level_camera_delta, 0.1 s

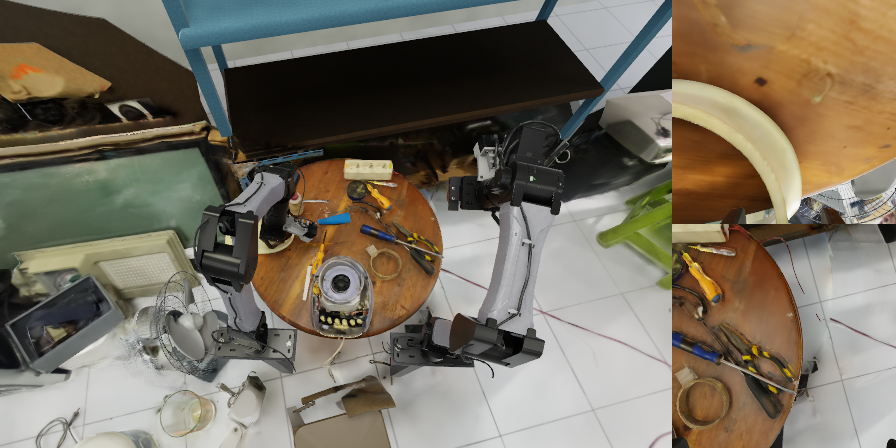R 291 646 405, 0 88 47, 100 1 -2, 92. L -187 893 419, -21 96 -17, -7 -19 -98, 37. Camera 958, -1 89 46, 100 1 0

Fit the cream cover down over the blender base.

L500498500500500500499
